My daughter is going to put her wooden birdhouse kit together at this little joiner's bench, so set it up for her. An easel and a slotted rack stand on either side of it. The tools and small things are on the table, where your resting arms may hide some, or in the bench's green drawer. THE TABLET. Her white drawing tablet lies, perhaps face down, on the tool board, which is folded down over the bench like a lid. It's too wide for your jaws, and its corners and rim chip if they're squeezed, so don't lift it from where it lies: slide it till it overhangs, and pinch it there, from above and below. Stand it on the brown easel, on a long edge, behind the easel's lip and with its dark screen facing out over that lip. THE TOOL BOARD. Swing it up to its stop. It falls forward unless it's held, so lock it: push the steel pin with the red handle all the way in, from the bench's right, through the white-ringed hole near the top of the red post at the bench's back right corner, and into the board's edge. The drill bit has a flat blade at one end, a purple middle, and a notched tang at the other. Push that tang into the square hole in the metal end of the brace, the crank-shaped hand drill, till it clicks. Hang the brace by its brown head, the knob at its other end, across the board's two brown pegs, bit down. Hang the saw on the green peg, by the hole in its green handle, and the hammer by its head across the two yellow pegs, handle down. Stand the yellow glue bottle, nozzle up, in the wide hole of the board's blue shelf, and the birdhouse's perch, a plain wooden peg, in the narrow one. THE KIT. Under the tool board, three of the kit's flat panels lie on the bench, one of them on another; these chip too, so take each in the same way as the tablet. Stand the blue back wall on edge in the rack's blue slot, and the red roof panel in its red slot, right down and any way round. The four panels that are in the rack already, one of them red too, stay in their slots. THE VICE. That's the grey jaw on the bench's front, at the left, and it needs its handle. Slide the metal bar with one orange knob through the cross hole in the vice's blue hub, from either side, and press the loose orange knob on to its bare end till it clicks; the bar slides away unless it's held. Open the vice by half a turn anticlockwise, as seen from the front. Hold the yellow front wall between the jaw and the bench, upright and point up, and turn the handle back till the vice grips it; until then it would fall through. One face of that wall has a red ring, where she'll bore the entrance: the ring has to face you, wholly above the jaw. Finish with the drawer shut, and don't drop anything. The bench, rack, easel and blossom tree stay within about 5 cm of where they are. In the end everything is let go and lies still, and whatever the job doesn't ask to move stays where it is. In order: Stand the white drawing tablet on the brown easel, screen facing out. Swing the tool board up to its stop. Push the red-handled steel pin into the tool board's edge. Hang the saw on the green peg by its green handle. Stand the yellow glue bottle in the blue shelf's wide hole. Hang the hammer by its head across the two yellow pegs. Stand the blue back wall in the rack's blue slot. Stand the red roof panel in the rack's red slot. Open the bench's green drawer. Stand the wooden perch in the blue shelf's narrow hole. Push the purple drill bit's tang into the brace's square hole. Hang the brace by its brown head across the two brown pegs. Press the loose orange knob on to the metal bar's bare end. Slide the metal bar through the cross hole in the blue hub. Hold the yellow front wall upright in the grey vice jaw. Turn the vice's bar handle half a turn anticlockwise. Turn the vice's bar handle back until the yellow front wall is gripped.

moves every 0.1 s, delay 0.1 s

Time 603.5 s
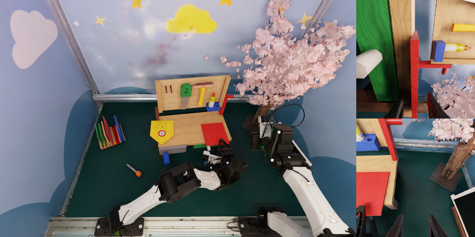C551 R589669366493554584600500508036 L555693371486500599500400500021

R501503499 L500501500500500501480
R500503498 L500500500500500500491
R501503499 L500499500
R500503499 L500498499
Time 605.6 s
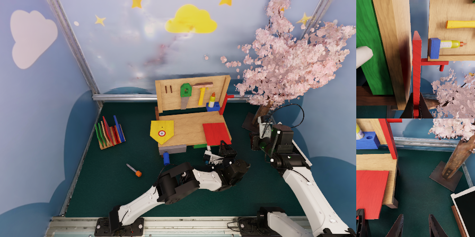C551 R589669366493555583600500508036 L556687368487501599502400501006

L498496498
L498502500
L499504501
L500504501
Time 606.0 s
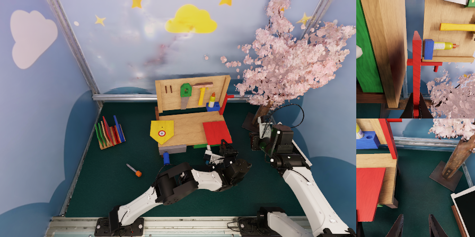C551 R589669366493555583600500508036 L555685367486500599500400500006

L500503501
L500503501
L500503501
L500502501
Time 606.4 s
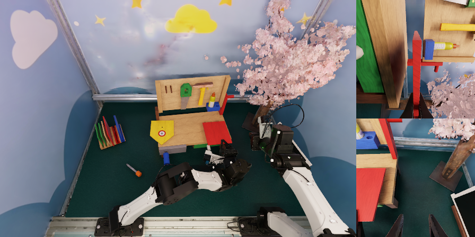C551 R589669366493555583600500508036 L555685367486500599500400501006

L500502501
hold
hold
L501502500
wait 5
L489494495498502502496
L477486491495504504496
L467476487493505505496
L476468490495504500496
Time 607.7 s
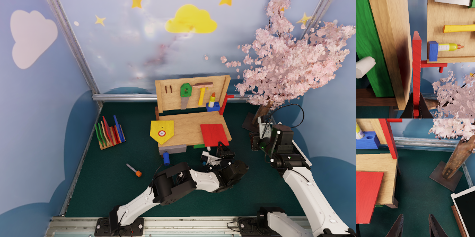C551 R589669366493555583600500508036 L549687365488505599509401506006

L477466490494505499496
L473477489492506503496
L465484487490507508496
L474487490493505506496
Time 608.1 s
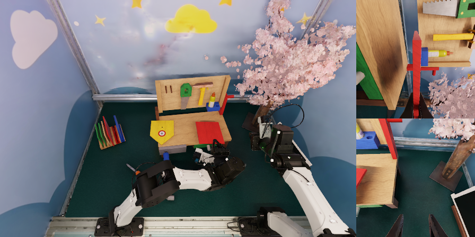C551 R589669366493555583600500508036 L541677361493511599510401512006

R490503493 L473484491492505505496
R479506487499500500500 L469486492491505506496
R471508481 L460485490489505508496
R482505486498503501500 L467485494492503505496
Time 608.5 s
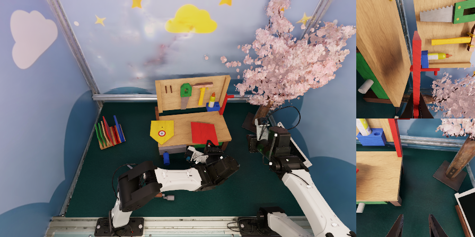C551 R581671362488555583599500514036 L533671357498519598516403519006

R487510489498506501500 L467485493492504506496
R486513490498507500500 L464491492490505508496
R478517488498505500500 L457491489488507511496
R486510492499506500500 L467490493492505507496
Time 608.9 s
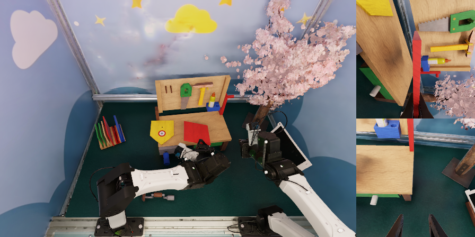C551 R573675358486557581599500517036 L523666354501528596522406527006

R489509497501508501500 L467490492491505508496
R486512499502508501500 L465494491490506510496
R478518498501506500500 L457495490488507513496
R485512501502506501500 L466495492491506510496
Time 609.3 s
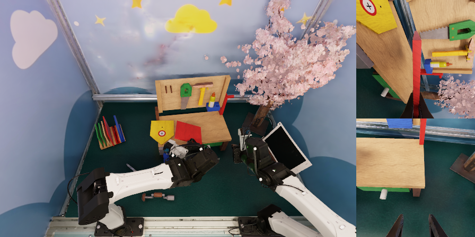C551 R565680354486559580599500517036 L513662352505536593528410534006

R486511505503507501500 L466495492490506511496
R483511507505508502500 L464499491488508513496
R477517507505506501500 L458498490487509514496
R474521509505505502500 L453493489487509513496
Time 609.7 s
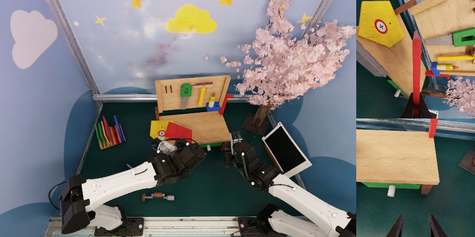C551 R558686354487559580598499518036 L501659350506546588537417541006

R475520512506506503500 L454494488486510513496
R476516514507506504500 L459497489486510513496
R474516516508506504500 L460497490486512513496
R474517518509506505500 L460496490486513513496
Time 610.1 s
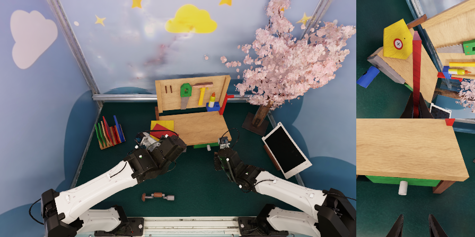C551 R549696355487559580598497518036 L487658348506559581548427549006

R475516518508505505500 L463496491487512511496
R485507514507505504500 L463497491487513511496
R493496511507505505500 L463500491486514512496
R498490508507505504500 L468501492488514511496
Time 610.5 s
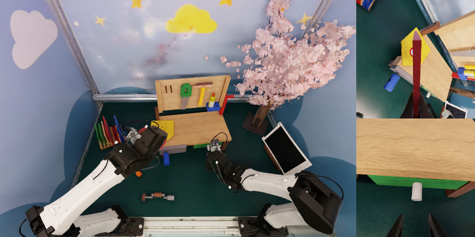C551 R543702358486556582598498517036 L473658347505571570558441556006

R500493506505505503500 L468502492487515511496
R502496504503505501500 L467503493487516511496
R502498503502504501500 L472502495489514509496
R502499502502503500500 L472505496488515510496
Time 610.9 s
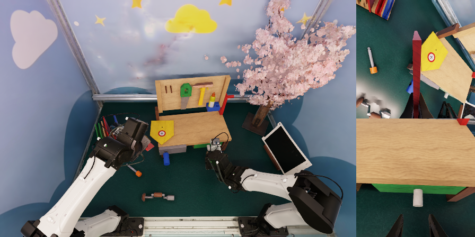C551 R543700359487553584599500515036 L459659345502580559567455559006

R501500502 L471510498486517510496
L474509500488514509496
L473512501488515510496
L473513502488516510496
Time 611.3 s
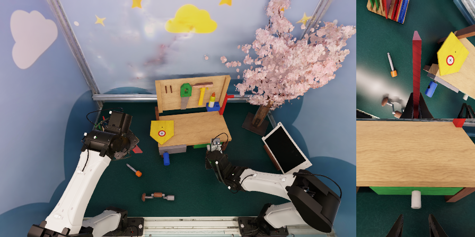C551 R543700360489552585599500513036 L450664345500589546576470558006

L474511504489514509496
L472514507489513509496
L472516508489514509496
L473516509490513509496
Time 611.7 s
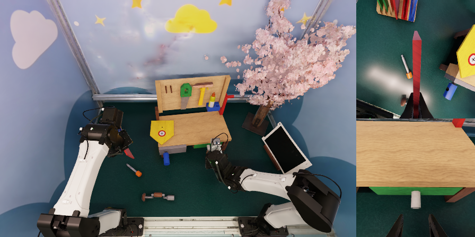C551 R543700360489552585599500513036 L440670346496594533583485553006

L474517514491512508496
L474517520492511508496
L477513520495509507496
L478510528498507506496
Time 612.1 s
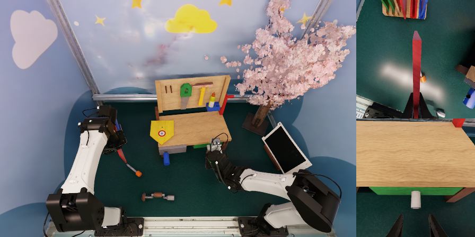C551 R543700360489552585599500513036 L432677349493597521588496547006

L478506535501505504496
L481502533503503503496
L481502537503502503496
L482502539503502502496
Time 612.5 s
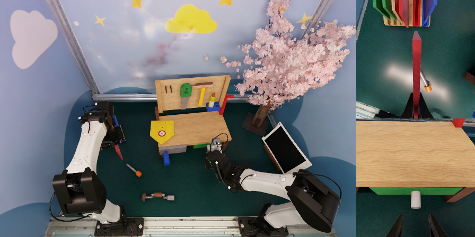C551 R543700360489552585599500513036 L427681357492598519590499544006

L485499534503502502496
L484501535503501501496
L484501536
L481501541501501500496
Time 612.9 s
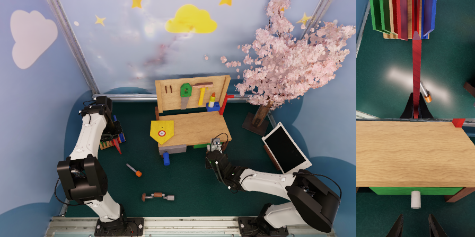C551 R543700360489552585599500513036 L423682368491597520590499544006

L481503541
L487502526
L490502520
L491501516498501499496
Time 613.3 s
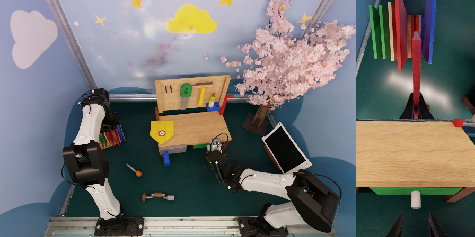C551 R543700360489552585599500513036 L418683378491597521590500544006

L490501520
L492503513
L494504508
L494503507
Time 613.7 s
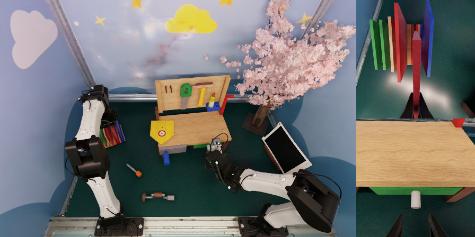C551 R543700360489552585599500513036 L416683383491598520590500543006

L493502510499501499496
L493503511
L494504509498500498496
L494503508
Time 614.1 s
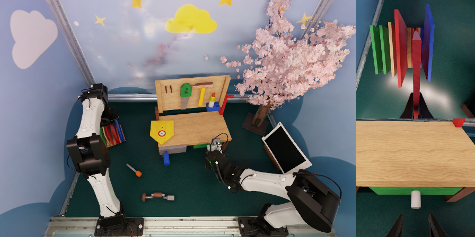C551 R543700360489552585599500513036 L414683387491598520590500543006

L494503508
L496503505
L497503502
L498503500
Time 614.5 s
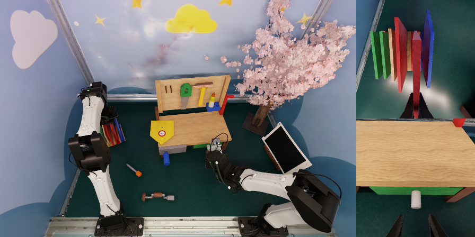C551 R543700360489552585599500513036 L413684389491598519590499544006

L498503501
L498502501
L498502501
L498502501
L498502501
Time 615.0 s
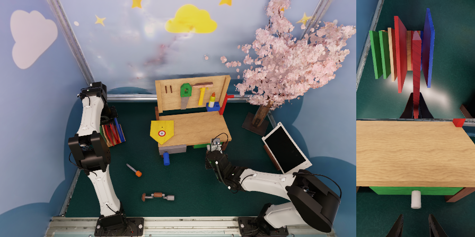C551 R543700360489552585599500513036 L413684389492598518590499544006

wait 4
L500502501
L499505501499500500496
L499507501
L498509501
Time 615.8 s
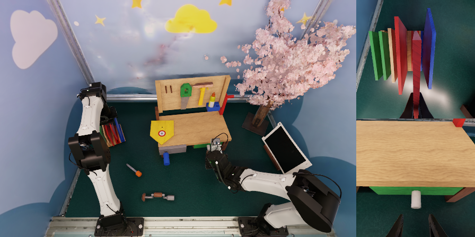C551 R543700360489552585599500513036 L413685389493598518590499543006

L498509502499500499496
L498509502
L498509502
L499506501
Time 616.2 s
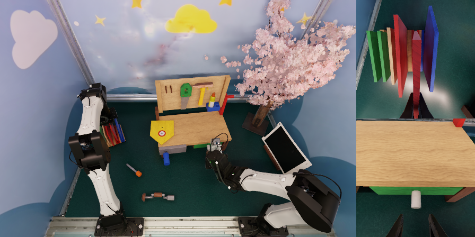C551 R543700360489552585599500513036 L412687389493598516590499543006

L500504501
L500504501
L500504501
L500504500
L500504500
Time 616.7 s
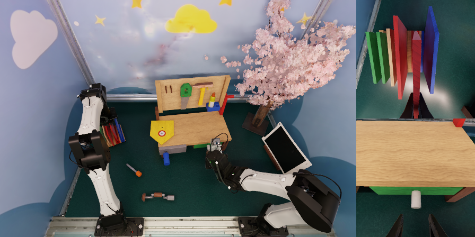C551 R543700360489552585599500513036 L412687389493598517590499543006

L500503500
L500502501
L499504501499500500496
L499507501498500499496
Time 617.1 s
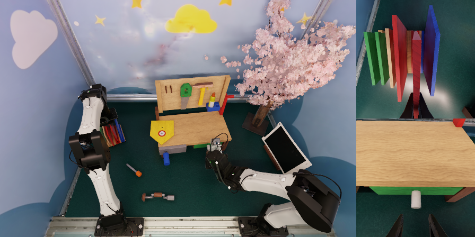C551 R543700360489552585599500513036 L412688389494598517590499543006

L499506501
L499507502497500499496
L499507503
L499504503498500499496
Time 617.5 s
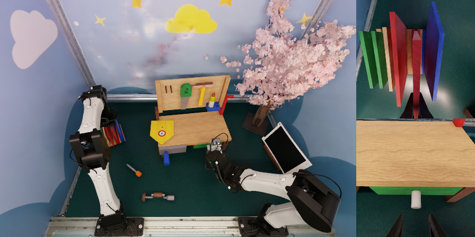C551 R543700360489552585599500513036 L412692390494599514590499543006

L499503502497500499496
L499503503497500499496
L499503502497500499496
L499505501496500498496
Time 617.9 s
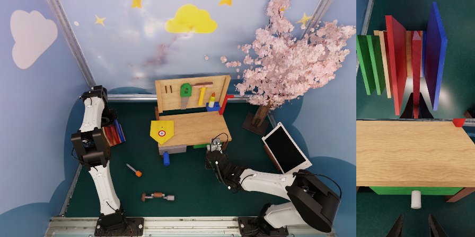C551 R543700360489552585599500513036 L411694391495599512590499543006

L499505501496500498496
L500504500496500498496
L500505500497500499496
L500505499497500499496
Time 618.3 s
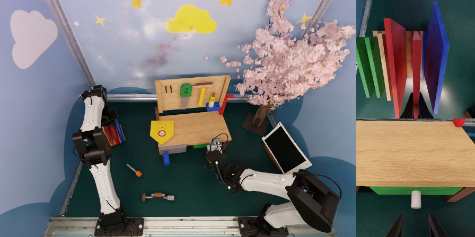C551 R543700360489552585599500513036 L411694392496599510590499543006

L501505499497500499496
L501505499497500499496
L500505499
L501505499
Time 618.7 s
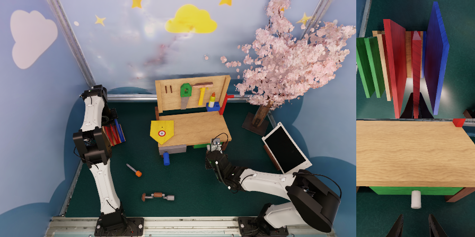C551 R543700360489552585599500513036 L411694392496599510590499543006

L501505499
L501505498
L500500500500500500496
hold
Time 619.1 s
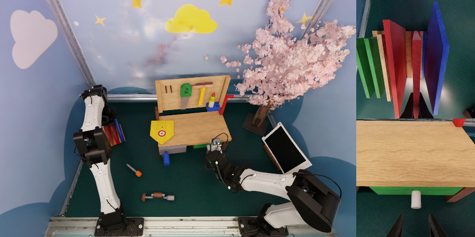C551 R543700360489552585599500513036 L411694392497599510590499543006

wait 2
R499506509 L500500500500500500514
R498512519 L500500500500500500507
R496514524 L500500500500500500511
R495507527 L500497500
R490493523505499504500 L500495500
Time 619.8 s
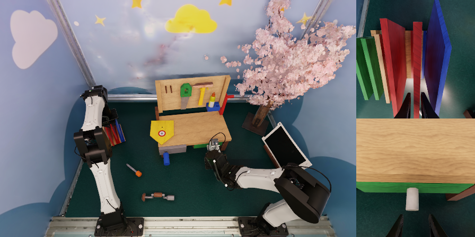C551 R545709363492557582599496513036 L411695392497600509590499543018

R488485520506499505500 L500496500
R489483515506499505500 L501493497502500501500
R492485512505500504500 L502490494504500502500
R494487510504500503488 L505483488506500503500
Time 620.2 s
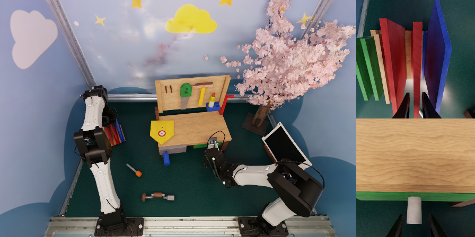C551 R543708365490555583599498513036 L411697391497600507590499543018

R495488510503500503488 L507470485510500504500
R495488510503500503479 L510459483514500506500
R496490508503500502485 L512456480515500506500
R498494502502500501492 L516461476514500507500
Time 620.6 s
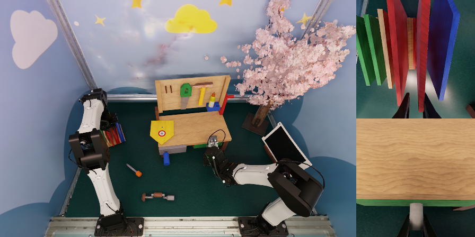C551 R542707366489554583599500514016 L413691383495599513590499543018

R499495500502500501494 L518465474514500507500
R499495500502500501494 L512475482511499505500
R500495490502500501494 L511477481512498506500
R500495480 L511478479514498507500
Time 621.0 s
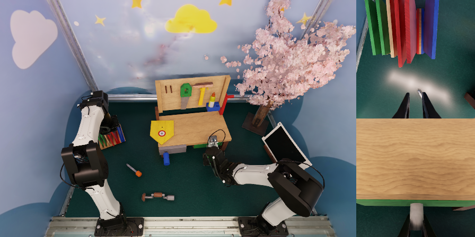C551 R542707366489554583599500514016 L418683375492597522591498542018

R502495481 L510482481511499506500
R504496472 L506481493510499505500
R505496466 L499485505509498504500
R506496458 L499493505505498503500
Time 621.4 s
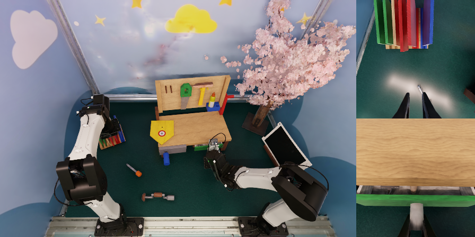C551 R543707360489554584599500514016 L421680370489595528591499542018

R506496459 L500495502504498502500
R504496470 L501494501503499502500
R503496475 L501495501503499502500
R503495478 L500494500503500501500
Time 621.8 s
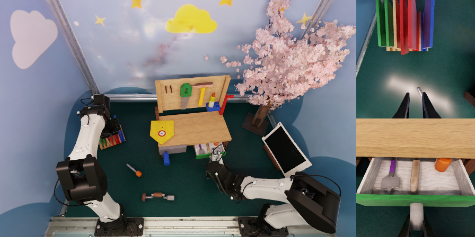C551 R544707350489554584599499513016 L421680370487595529590499543018

R503496478 L500495500
R503496481 L499497500
R502495486
R502495488
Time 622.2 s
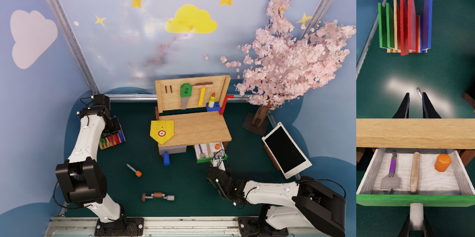C551 R545707345489554584599499513016 L421679370486594531590499543018

R501495488
R502496487
R502495487
R501495490
